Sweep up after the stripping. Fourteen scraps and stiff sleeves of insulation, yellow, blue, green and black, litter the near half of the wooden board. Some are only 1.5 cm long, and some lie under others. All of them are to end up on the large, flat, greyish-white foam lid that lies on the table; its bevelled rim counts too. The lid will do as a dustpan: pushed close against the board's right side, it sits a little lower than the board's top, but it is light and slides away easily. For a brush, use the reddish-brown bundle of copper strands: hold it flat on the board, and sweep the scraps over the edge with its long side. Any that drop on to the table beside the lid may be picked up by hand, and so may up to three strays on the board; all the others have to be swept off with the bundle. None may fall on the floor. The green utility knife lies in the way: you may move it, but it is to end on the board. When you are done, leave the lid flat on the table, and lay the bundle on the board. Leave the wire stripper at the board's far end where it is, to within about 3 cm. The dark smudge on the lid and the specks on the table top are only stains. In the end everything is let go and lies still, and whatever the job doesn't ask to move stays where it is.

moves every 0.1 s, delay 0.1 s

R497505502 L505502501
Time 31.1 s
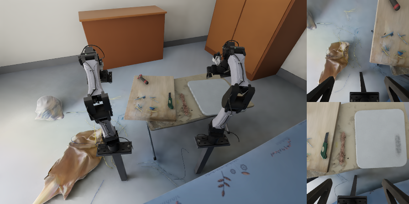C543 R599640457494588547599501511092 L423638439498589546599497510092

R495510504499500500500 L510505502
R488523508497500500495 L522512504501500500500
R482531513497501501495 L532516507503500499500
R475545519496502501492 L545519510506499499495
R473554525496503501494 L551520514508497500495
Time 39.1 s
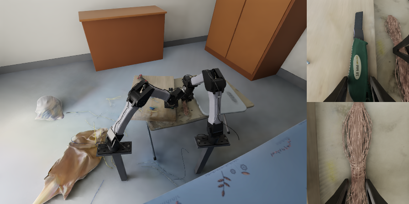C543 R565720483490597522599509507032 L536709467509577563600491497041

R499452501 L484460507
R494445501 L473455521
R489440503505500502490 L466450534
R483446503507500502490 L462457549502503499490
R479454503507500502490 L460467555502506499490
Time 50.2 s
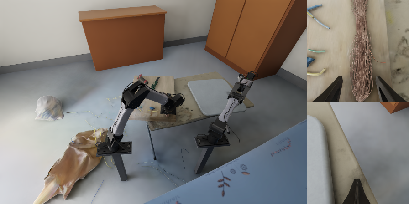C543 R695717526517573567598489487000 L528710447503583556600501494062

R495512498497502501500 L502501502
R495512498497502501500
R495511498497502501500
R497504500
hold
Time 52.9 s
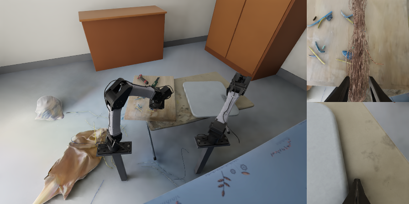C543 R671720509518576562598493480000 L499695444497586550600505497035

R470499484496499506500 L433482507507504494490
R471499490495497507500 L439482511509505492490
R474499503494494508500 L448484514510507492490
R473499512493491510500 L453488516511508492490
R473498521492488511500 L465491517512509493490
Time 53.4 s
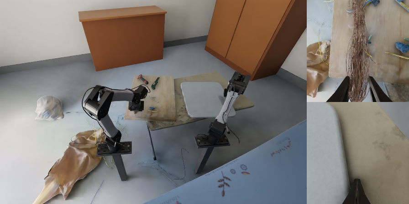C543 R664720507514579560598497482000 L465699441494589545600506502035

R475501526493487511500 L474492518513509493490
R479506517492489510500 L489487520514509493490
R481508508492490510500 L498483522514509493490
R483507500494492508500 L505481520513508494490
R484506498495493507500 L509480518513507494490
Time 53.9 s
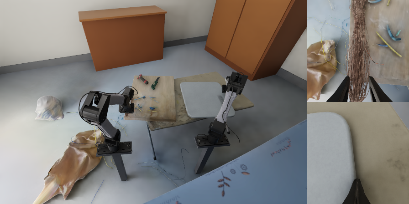C543 R661719517504582557599502490000 L454703441497589545600504499035

R484505497496494506500 L511479517512506494490
R486505498497495505500 L511479516512505494490
R487504499497495504500 L510479516512504494490
R487504499497495504500 L510479516512504494490
R488504499498496504500 L509480517512503495490
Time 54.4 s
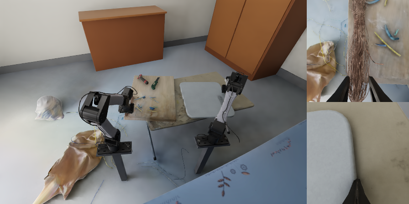C543 R660719516501583556600504492000 L455703441500588547600502495035

R491504499498497503500 L506483517510502496490
R495503498499498502500 L504488513508501498490
L502493509505500499490
L502495505503500499490
R502499500 L501497503
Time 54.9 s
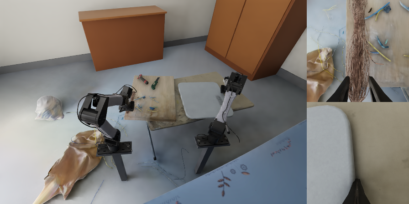C543 R657720516496584554600507495000 L456699445504584554600500494035

R502499500
R502499500
R503499500
R502499500
R502499501
R502499501
R502499500
R499499499500499500500 L499501500
R497499498500498500500 L498502501
R488499494 L495505501
R480499490500497500500 L492508501
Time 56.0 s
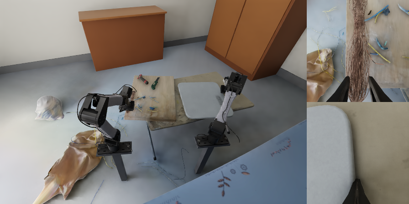C543 R657721516496584554600507496000 L456698446504583555600499494035

R473499484500498500500 L490513500
R467498480499500501500 L490516499
R469498477499502501500 L491517499
R475499475498505501500 L493518500
R483499473498508500500 L496519499
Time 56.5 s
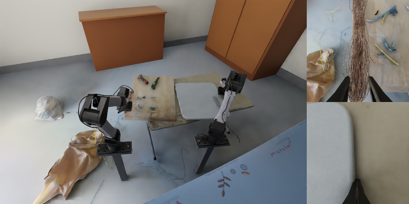C543 R647721509495583556600507498000 L451701447503582557600500496035

R487499472498509500500 L498519498
R491499479498508500500 L500515498
R490499480498507500500 L500514499
R490499481498506500500 L500514499
R489499479497506500500 L500515498
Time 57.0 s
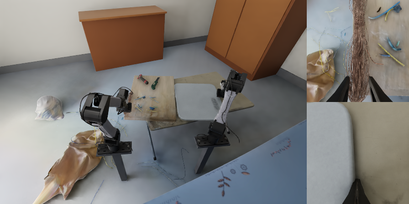C543 R645721502500583556599506490000 L451704447503582557600500495035

R491499484497505501500 L500514496
R491499486498504501500 L500514496
R491499485498503501500 L500513497
R491499483497502501500 L500514497
R491499483497502501500 L500515496497500500490
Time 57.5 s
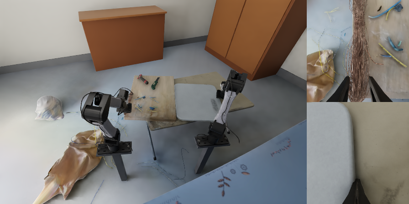C543 R644721499502583556599506487000 L451705447503582557600500495035

R491499484497502501500 L499515496497500500490
R492499483497502501500 L499514495497500500490
R493499486498502501500 L500512496497500501490
R494499488 L500511496497500500490
R494499489497502501500 L500511496497500500490
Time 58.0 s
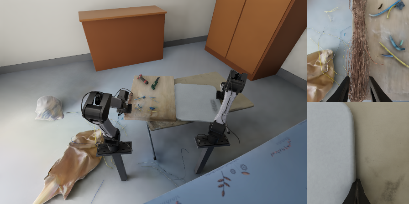C543 R643721497503582557599506487000 L451706447503582557600500495035

R494499489497502502500 L500511496497500500490
R494499489497502502500 L499510496497500501490
R494499491497501502500 L500506497
R495498494 L500502499
R495499497 L500501498
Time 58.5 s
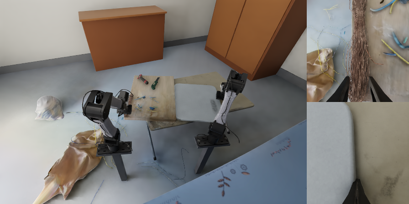C543 R643720495504583556599505485000 L451709447503583556600500495035

R496500497 L500502498
R496500498 L500502498
R497500499 L500501498
R497500500 L500501498
R497501500 L500501498
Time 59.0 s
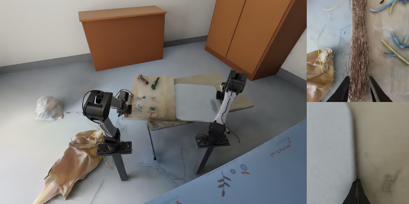C543 R643720495504584555599506485000 L451709447503583556600500495035

R497501500 L500501498
R497501500 L500501498
R497501500 L500501498
R497500500 L499501498
R497500500 L500501499
R497501500
R498500500
R498500500 L499501499
R498500500 L500505499
R498501500 L502509498498499500490
R498500500 L510509499499497500490
R498500500 L517507499498494501490
R498500500 L528506498498492502490
R498500500 L533504499498489502490
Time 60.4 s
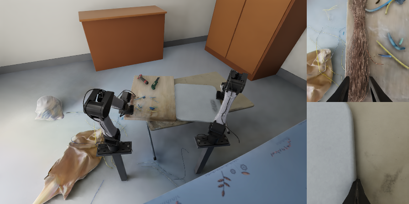C543 R643720495504584555599506485000 L457710447502583556600500496035

R498500500 L541503501498488502490
R498500500 L544503501497487503490
R498501500 L545503501497487503490
R498500500 L545503500497488504490
L544503500498489504490
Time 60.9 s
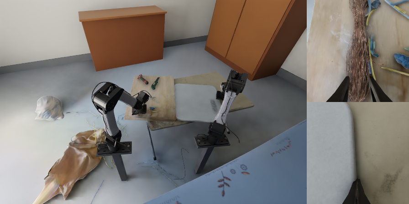C543 R643720494504584555599506485000 L481710449501583556600499500035

R498500500 L544503499498490505490
L545503499498491505490
L545503499498492505490
L548503500498492506490
L551504500498493507490
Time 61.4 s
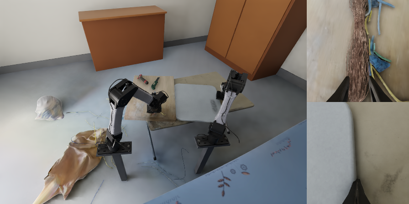C543 R643720494504584555599506485000 L508710452501583556600497503035

L562504500498493507490
L569504500499493508490
L578504500499496509490
L580505499499499510490
L563502496499505506490
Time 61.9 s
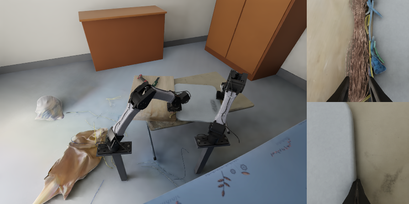C543 R643720494504584555599506485000 L549710455505583556600492502035

L544499492499509502490
L513478491501506501490
L501459495505503500490
L487444499507500501490
L477427499508499502490
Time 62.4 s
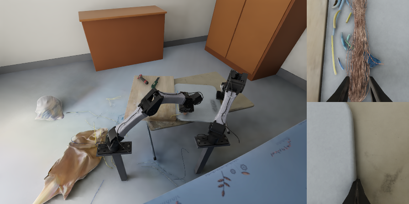C543 R643720494504584555599506485000 L562709451513583554599488494035

L455424501508499508490
L437431504507499514490
L429453507505498515490
L426474512504497513490
L432489515503497511490
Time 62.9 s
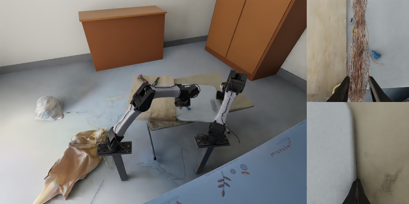C543 R643720494504584555599506485000 L547692449509584553600495492035

L444493514504497507490
L468487514506499501490
L483481511507500498490
L494476510508500496490
L498474510508500496490
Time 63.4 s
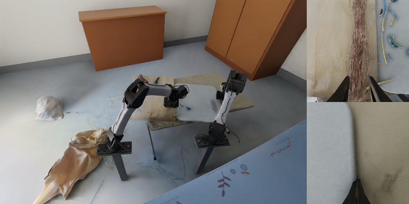C543 R643720494504584555599506485000 L532697450501586551600503493035

L497475510507499497490
L496476509506499498490
L494477509506498499490
L494477509506498499490
L494479508506498499490
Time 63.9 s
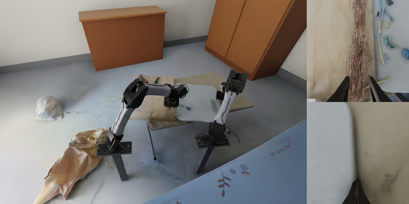C543 R643720494504584555599506485000 L532695451504585552600500492035

L495484507505498500490
L496492505504498502490
L497499503502499502490
L498501502
L499502501
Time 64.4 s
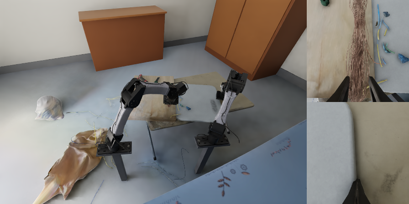C543 R643720494504584555599506485000 L531690453504583556600500494035

L499502500
L499502500
L500503500
L500503500
L500502500
L500502500
L500502500
L500502499
L498506500
R499501501 L495509501
R501501500 L488519503
R502500500 L482528504
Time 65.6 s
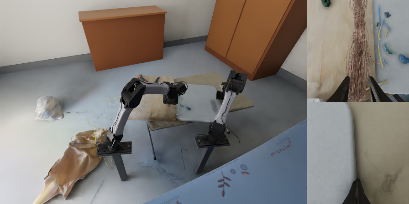C543 R643720494504584555599506485000 L530692453502583556600501494035

R508500500 L480532504
R514499500 L485527506501501497490
R521494499 L497519506503501494490
R528490498 L506515505504502492490
R532478496501502497514 L511513503503502492490
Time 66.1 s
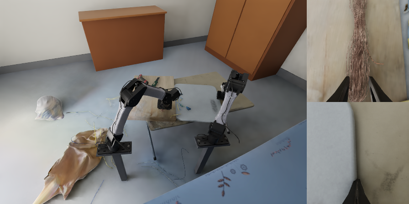C543 R642719493497584553599511488000 L520706455497584554600506495035

R537467494502503494506 L510514501502502494490
R537457493503504492509 L509512500501502495490
R537449494504504489500 L507513499500501496490
R540446497506505487524 L505514497499501498522
R542449497506506486519 L504513496499501498522
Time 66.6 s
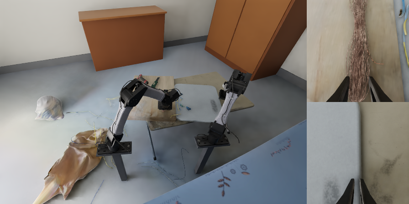C543 R641710487488586550598519491021 L522706456501582557600502495036

R542453496505506486529 L503514496498501499520
R541455495505507485520 L500517492496502500500
R541455495505507485529 L498514489495502501500
R541454494505507485520 L498510487494502501500
R542454495505507485527 L499497483494502501500
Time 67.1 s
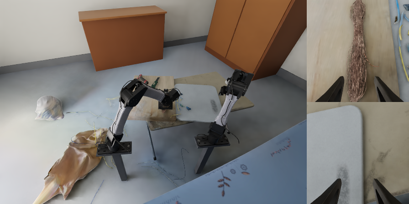C543 R640698481487586550598520491068 L523706457503580560600500496056

R542456496505507484518 L501486479495502501500
R541462498505507484515 L506476473495502502500
R541468500505507484507 L513466468495503501500
R542475504505507485500 L519468468495507502500
R543478506505507485500 L517475470494511504500
